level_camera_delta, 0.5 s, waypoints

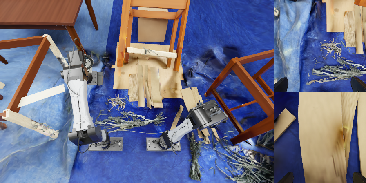R 427 1029 377, -3 85 53, 98 -7 17, 88. L -246 681 457, -1 88 47, 100 0 1, 92. Camera 1079, 0 87 49, 100 0 0

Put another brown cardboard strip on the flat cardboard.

R505522501500500500501 L500500500500500500500
